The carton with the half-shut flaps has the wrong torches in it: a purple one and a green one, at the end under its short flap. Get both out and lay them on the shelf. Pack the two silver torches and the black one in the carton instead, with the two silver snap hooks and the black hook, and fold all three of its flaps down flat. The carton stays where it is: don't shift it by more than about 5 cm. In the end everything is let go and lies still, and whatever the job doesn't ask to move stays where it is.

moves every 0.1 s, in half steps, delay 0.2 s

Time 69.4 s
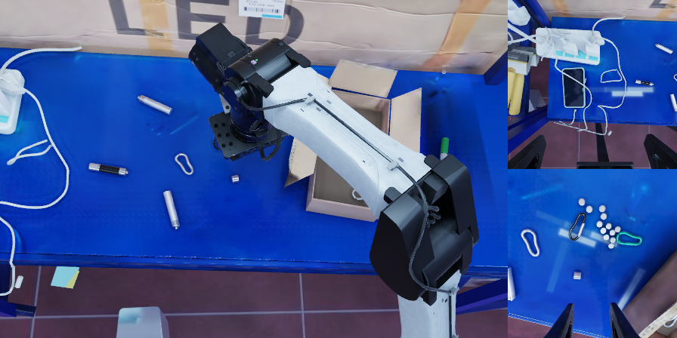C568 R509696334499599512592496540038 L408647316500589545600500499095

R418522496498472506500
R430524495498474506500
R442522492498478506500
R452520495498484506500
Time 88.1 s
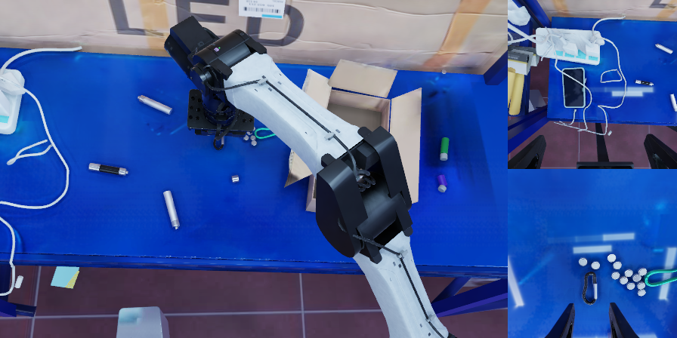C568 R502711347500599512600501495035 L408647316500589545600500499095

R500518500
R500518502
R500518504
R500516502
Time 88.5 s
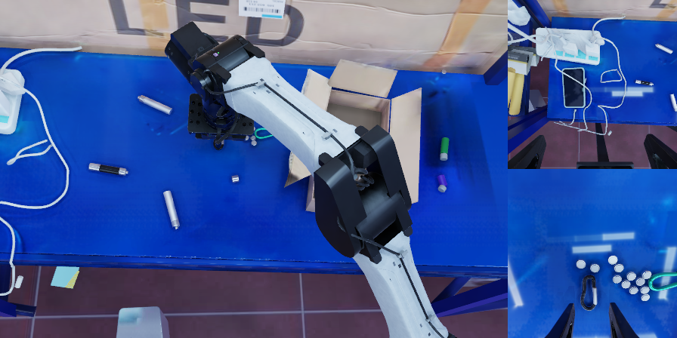C568 R502713346500599512600500495035 L408647316500589545600500499095

R500520502
R500520502
R500518502
R500520502
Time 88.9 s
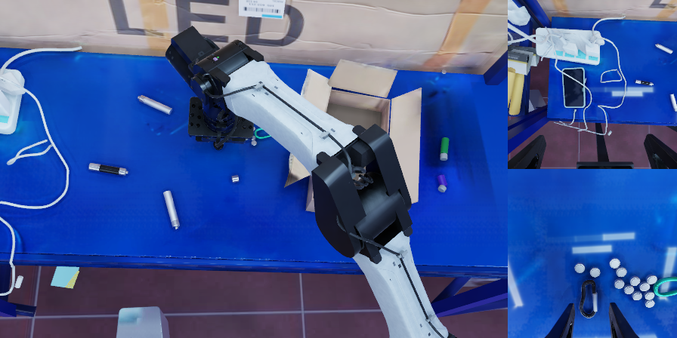C568 R502716346500599512600501495035 L408647316500589545600500499095

R500520502
R500518502
R500520502
R500500500
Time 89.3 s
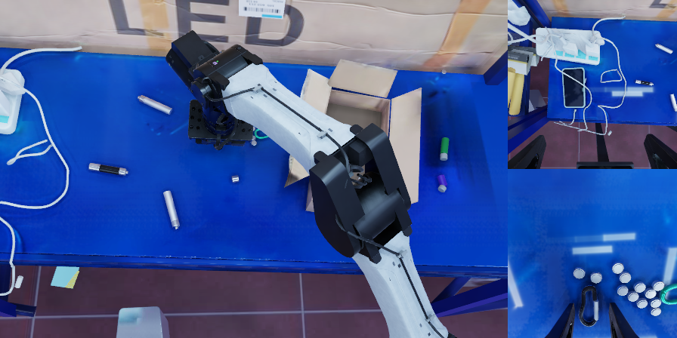C568 R502717346500599512600501495035 L408647316500589545600500499095

hold
R500498500
hold
R500500500500500500466
R500500500500500500466
R502500500500500500484
R502498500500500500483
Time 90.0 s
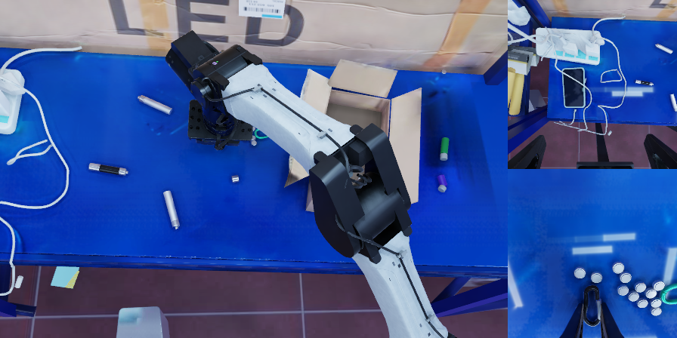C568 R502717346500599512600501495018 L408647316500589545600500499095

R502498500500500500483
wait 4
R502484500
R504470498
R510432497500502502490
R512394497
R523368494504502504490
R535354486504504506490
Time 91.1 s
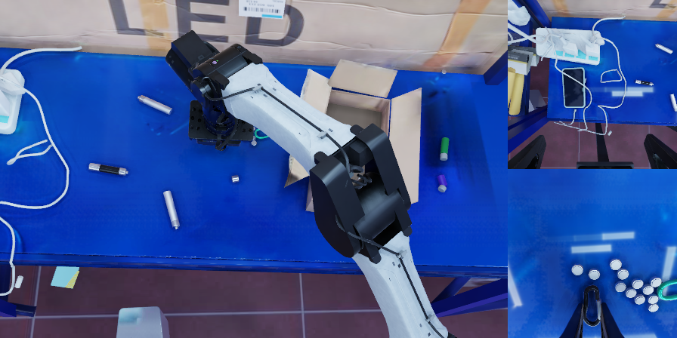C568 R503715345501599511600499495018 L408647316500589545600500499095

R564366474504506506490
R582382470503508508490
R593412462501506508490
R589438462499504508490
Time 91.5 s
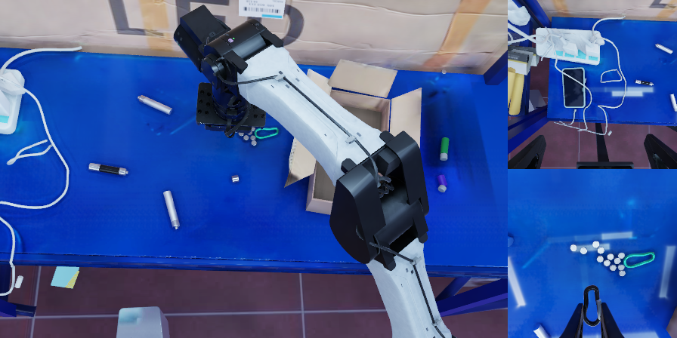C568 R510698344499599513600502491018 L408647316500589545600500499095

R579454465501502508490
R575464467503500510490
R572464473505500512490
R572462477509500513490
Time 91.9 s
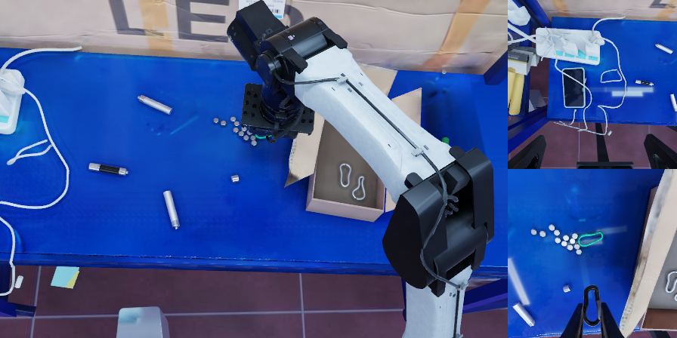C568 R525693336500600510599501486018 L408647316500589545600500499095

R570472481509500513490
R570484477509500513490
R558490480509498513490
R547506487509498511490
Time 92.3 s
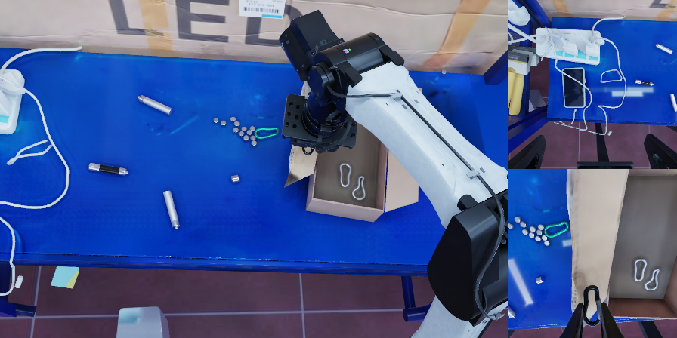C568 R539691331498599510598503482018 L408647316500589545600500499095

R539516493511496511490
R526534498511496511490
R516542503511496511490
R503542512513496511490
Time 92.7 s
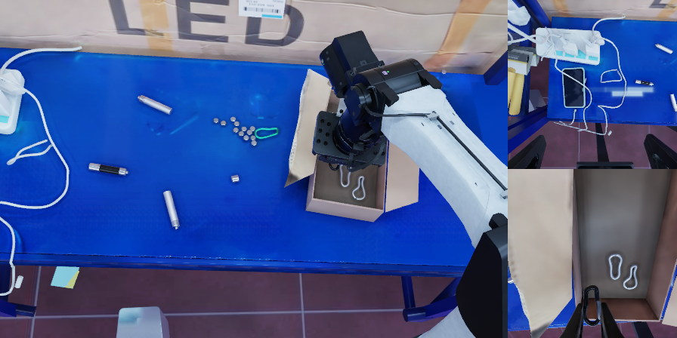C568 R549697326497600509598504480018 L408647316500589545600500499095

R497534518513496511490
R494524522513498511490
R494518522513498509490
R495516520511498509490
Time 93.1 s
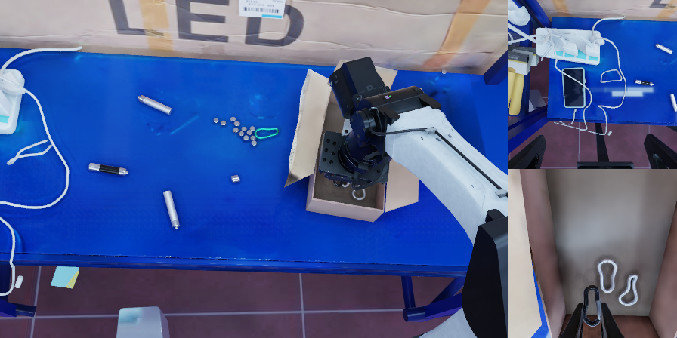C568 R551706325496599510598506480018 L408647316500589545600500499095

R495516514508498507490
R495510514508498507490
R495510512506498506490
R495512510504498506490
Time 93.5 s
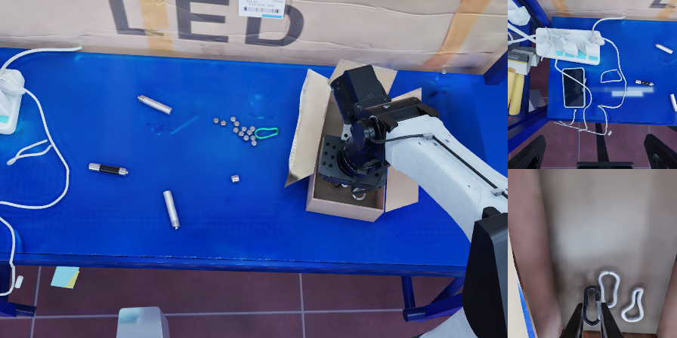C568 R551710326495599513598508480018 L408647316500589545600500499095

R495510508504498504490
R495512508
R495514508
R495510508
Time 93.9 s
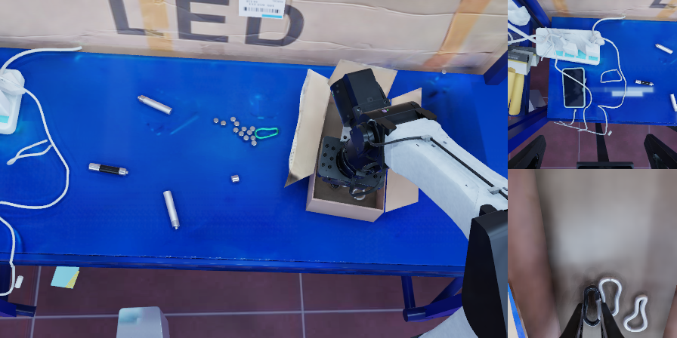C568 R551711326494599514598509480018 L408647316500589545600500499095

R496510506502498504515
R496510506502498504515
R496510506502498504513
R506512504
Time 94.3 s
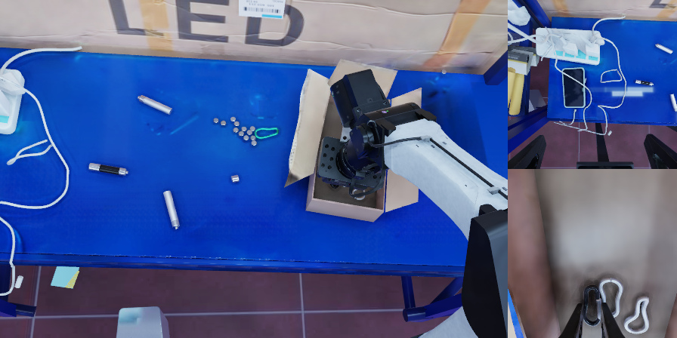C568 R549711327492599515598511481031 L408647316500589545600500499095

R506512504
R506512504
R506512504
R506512502
R506512504
R506512504
R506512504
R506512504
R506512504
R506512504
R506496502500496500500
R508480503502494500500
R508442503504488500500
R508404501506482502500
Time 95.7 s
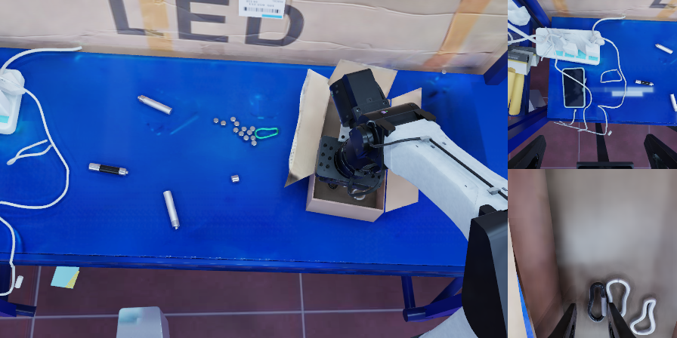C568 R549711327491599515598511482031 L408647316500589545600500499095

R496380504510478503500
R482372505512476505500
R454398497512466507500
R435424489510456507500
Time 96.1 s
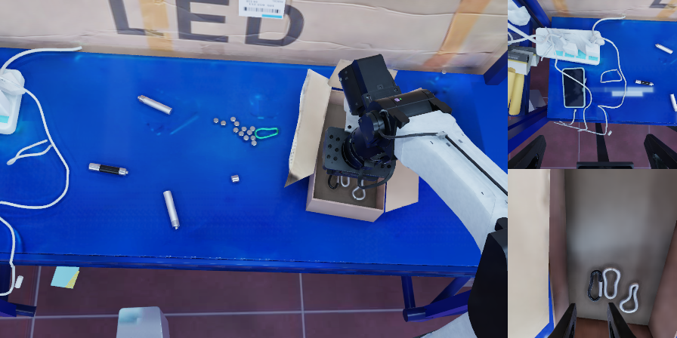C568 R550698329491598518599512489031 L408647316500589545600500499095

R415450486510450507500
R406460493513452509500
R420466500513460511500
R415474508513462511500
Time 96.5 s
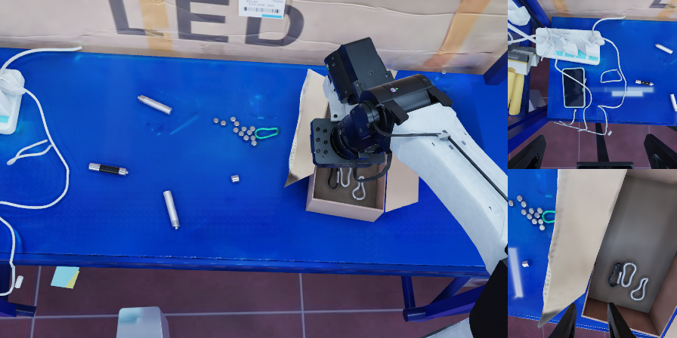C568 R540692328486597519599512510031 L408647316500589545600500499095

R409480516515460513500
R412484520515464513500
R407488517517462513500
R404490519519462513500
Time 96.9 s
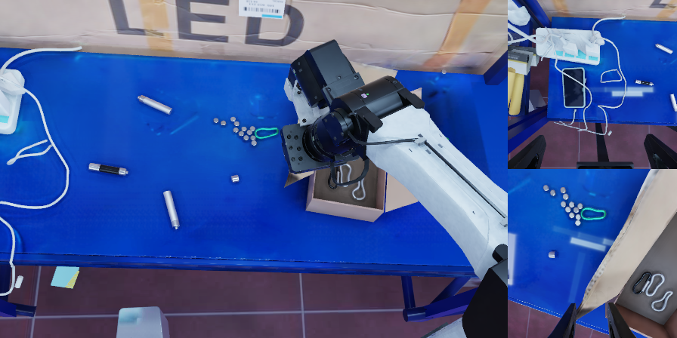C568 R528692327481596519595513529031 L408647316500589545600500499095

R410488520517464513500
R404490521519462515500
R400490523519460515500
R406488521517462515500
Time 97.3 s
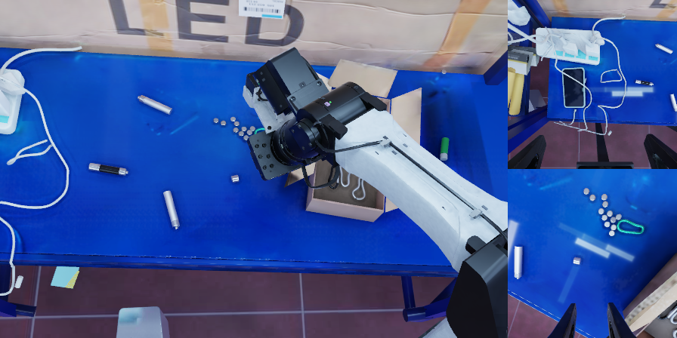C568 R517694328476595519589513544031 L408647316500589545600500499095

R398488519517460517500
R396488519519460517500
R405486517517462515500
R399488517517460517505
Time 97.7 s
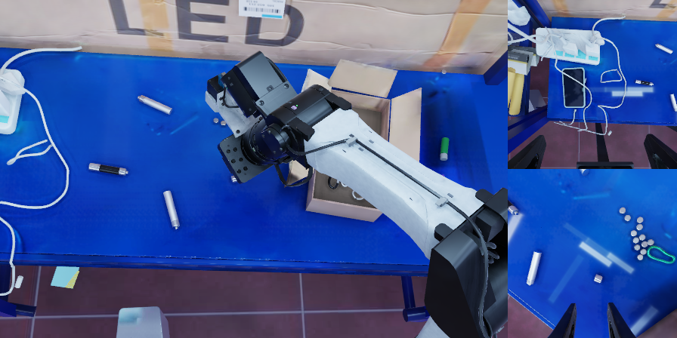C568 R505697329470594519579513560031 L408647316500589545600500499095

R396488519517458517505
R405488517517462517500
R399488513517460517500
R395488511517458517500
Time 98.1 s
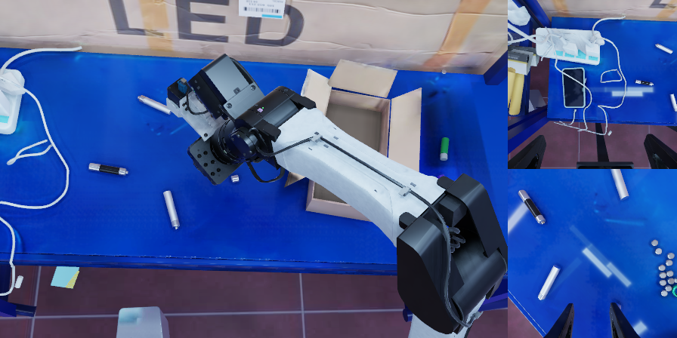C568 R492699331464592518567512574036 L408647316500589545600500499095

R401486511517460517500
R399488511517458517500
R397490509515456515500
R403488509515460515500
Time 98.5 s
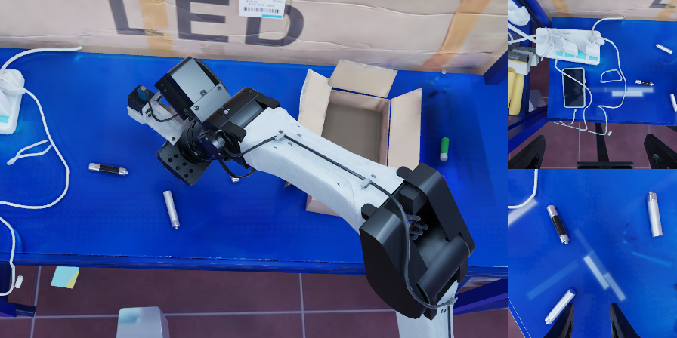C568 R480702332459590516553509585036 L408647316500589545600500499095

R405492505513458515500
R414496500513460515500
R418498502511462515500
R442494498507472513500
